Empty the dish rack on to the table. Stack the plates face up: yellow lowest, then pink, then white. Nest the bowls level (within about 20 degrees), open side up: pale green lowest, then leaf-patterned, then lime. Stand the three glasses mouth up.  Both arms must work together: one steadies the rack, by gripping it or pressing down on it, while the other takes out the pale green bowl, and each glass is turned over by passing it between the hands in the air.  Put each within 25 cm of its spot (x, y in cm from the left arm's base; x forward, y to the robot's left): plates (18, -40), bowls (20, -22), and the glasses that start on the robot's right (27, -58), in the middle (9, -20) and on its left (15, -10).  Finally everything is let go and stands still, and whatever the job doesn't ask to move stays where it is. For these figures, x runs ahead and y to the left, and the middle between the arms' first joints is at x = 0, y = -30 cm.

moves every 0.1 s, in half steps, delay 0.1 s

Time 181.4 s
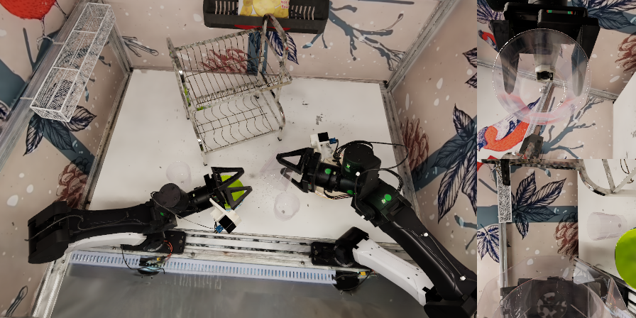C562 R533667332412530538530595495072 L515675323591475534530595489089

R494518502483496493490
R494518502485496493490
R494518502485496491490
R494518502485496491490
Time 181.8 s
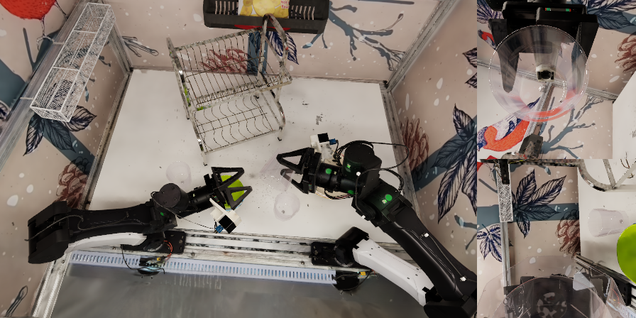C562 R533666331412530537529595492072 L515675323591475534530595488089

R496514502489496493490
R496516502492498495490
R498512498496498496490
R500506498
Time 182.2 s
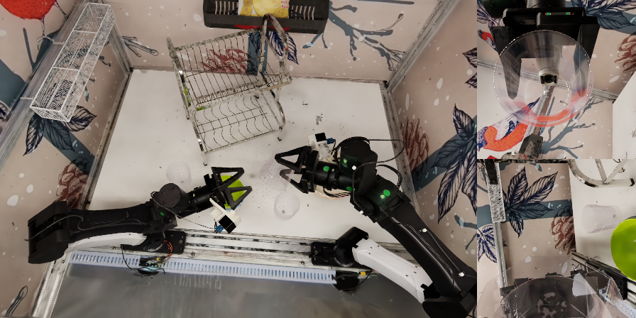C562 R533669332413535534533594487072 L515675323591475534530595488089

hold
hold
hold
hold
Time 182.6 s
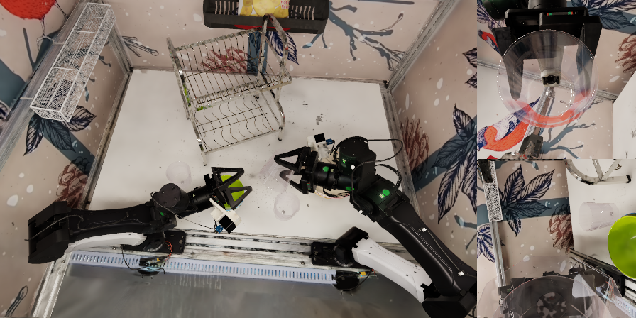C562 R533669331412535533533594487072 L515675323591475534530595488089

hold
L519490509
L539482515
L556474518
L557468514
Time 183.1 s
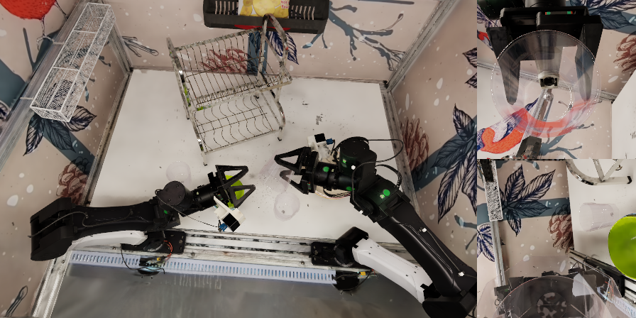C562 R533669331412535533533594487072 L519675324591478534528595488089

L533466505503498492500
L524458498505498488500
L522462498505496488500
L522474502503496492500
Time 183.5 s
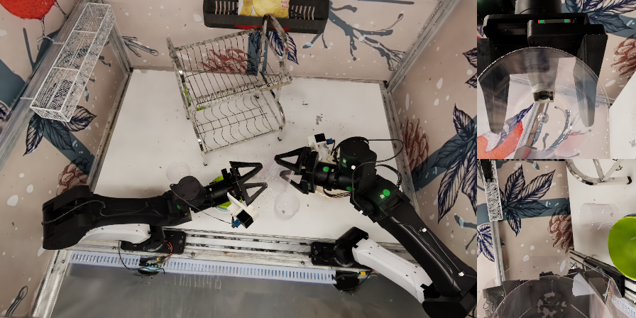C562 R533669331412535533533594487072 L528673325592479533527595487089

L520478502504496494500
L514476501504494494500
L514476497504496494500
L514480497504496494500
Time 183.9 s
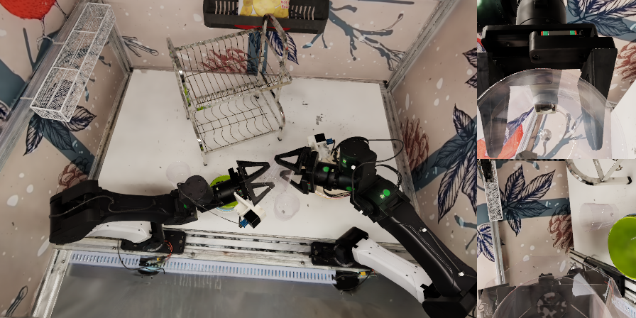C562 R533669331412535533533594487072 L531671324592478533528595486089

L512484499504494496500
L512486499504494496500
L510482499506494496500
L506486502506494496500
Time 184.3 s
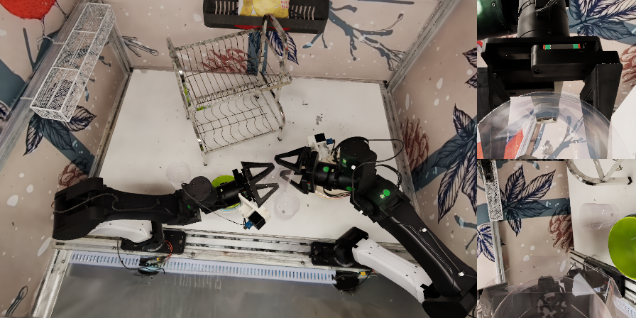C562 R533669331412535533533594488072 L534670324592478533528595486089

L502488504506494496500
L498488504504496496500
L496488502504496496500
L496488502504496496500
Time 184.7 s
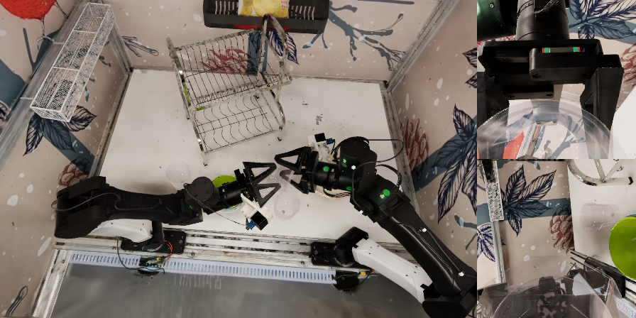C562 R533669331412535533532594488072 L535670324592478533528595487089

L496488502504496496500
L498490502504496496500
L498492500
L500494500
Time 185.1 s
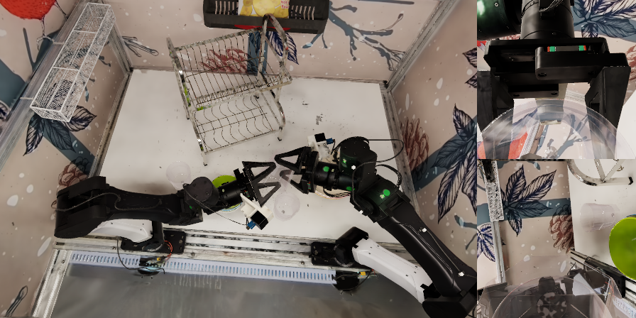C562 R533669331412535533532594488072 L534668324591476534530595488089

hold
hold
hold
L500504500
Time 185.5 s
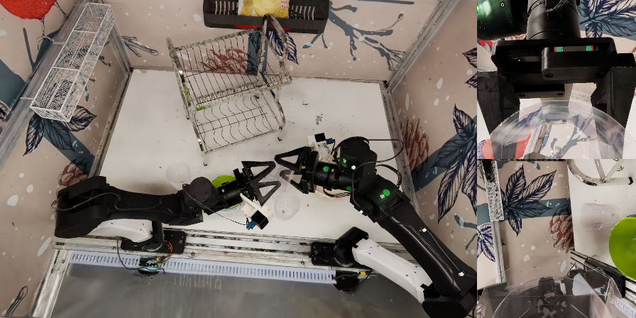C562 R533669331412535533532594488072 L534668324590475535531595489089

L500502500500502502460
L500502500500502502460
L500500500500502500460
L500500498500502500460
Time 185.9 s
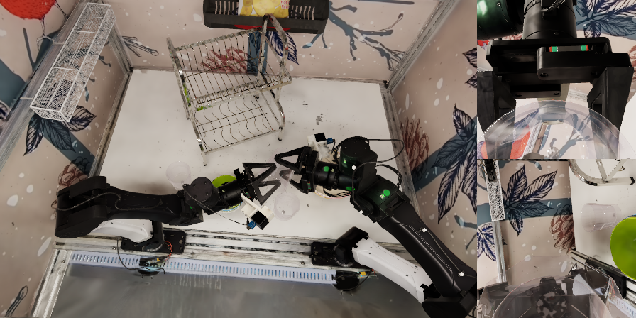C562 R533668331412534533532594488072 L534668324591475535530595489079

L500500498500502500460
hold
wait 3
R500502500498500500519
R500504500498500498519
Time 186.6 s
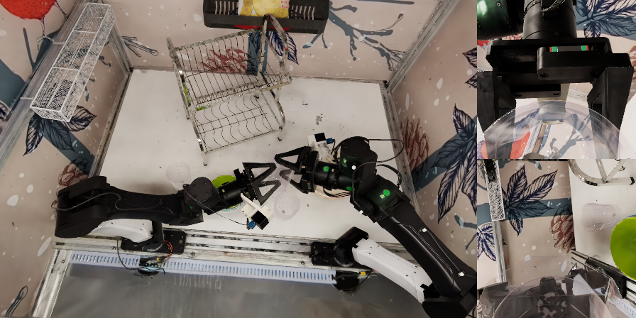C562 R533668331412534533532594488072 L534668324591475535530595489079

R500502500498500498518
R500510498 L496490498
R500508498 L496490498
R502508498 L496490500
R513508493 L496486500
R527508488 L498480500
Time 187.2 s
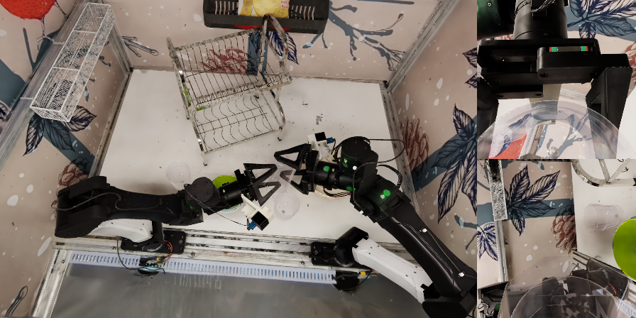C562 R533668332412533534531594489090 L535670324591478534528595488079

R543504481 L496478500
R552500472 L496472500502498494490
R555496466496496498500 L496470502501498492490
R557490459496492498500 L496470502501498492490
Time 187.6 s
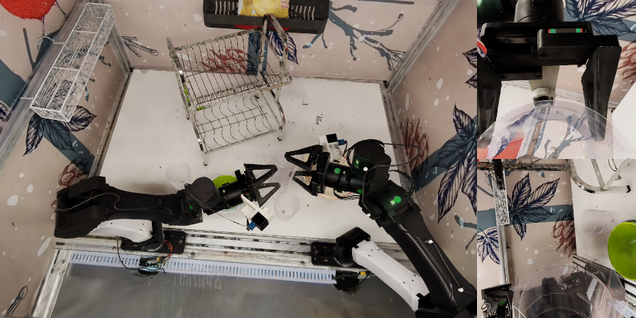C562 R540666331413532538530595489090 L535671323592479534526596488079

R535500465494490496500 L481472512495492488490
R513508467492488497500 L465476517491488487490
R494516468490486499500 L444482528482480481490
R494514478490490499500 L427496538475474482490
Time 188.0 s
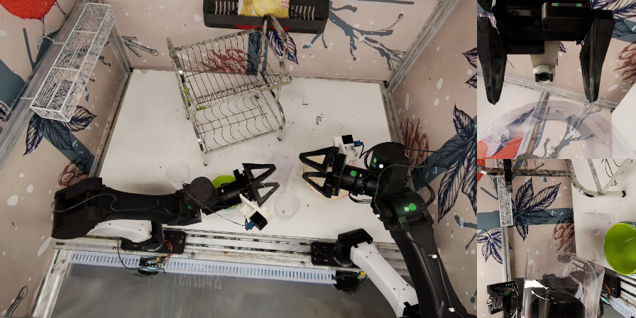C562 R547664328413532538531595490090 L532668324591477536530594485079

R497512484492492499500 L416512549469468482490
R497512488494494498500 L410518555465464483490
R497508492494496498500 L429518548471470486490
R498506496 L431522547469470488490
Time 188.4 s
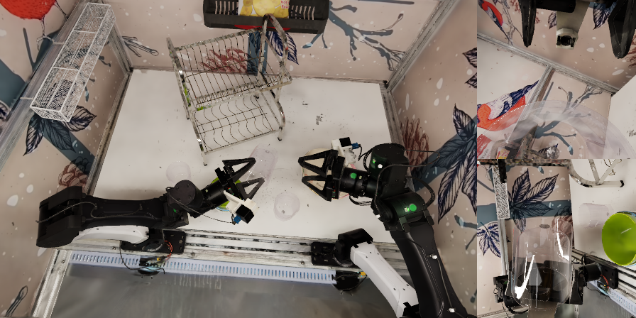C562 R546665326413533535531594489090 L520669329583476550540589477079

L428528550467470489490
L431530545469472490490
L425532548469470490490
L425536548467470493490
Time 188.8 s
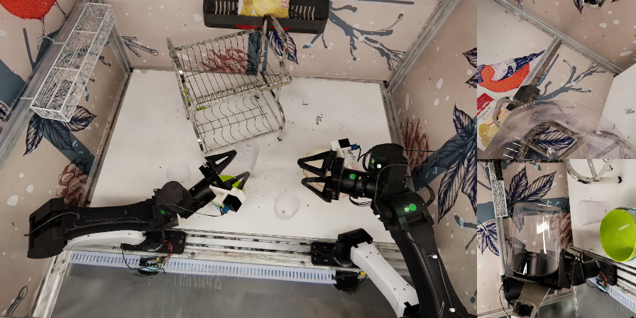C562 R546666326412534534532594488090 L509670335574478563550582471079

L433538543469474494490
L431542543467474495490
L429548546463474495490
L441548539468478498490
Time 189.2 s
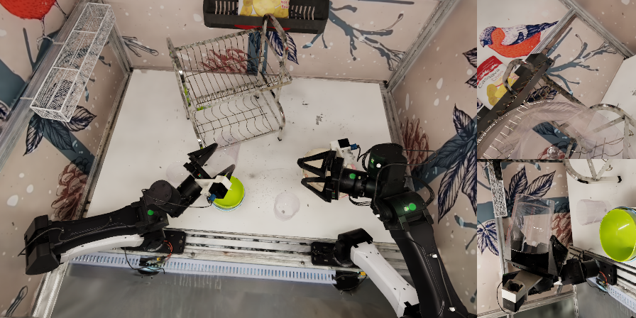C562 R546666326412534534532594488090 L499671340565481573559574467079

L439552539466476499490
L433546539463476495490
L444538532468480497490
L440528533467478491490
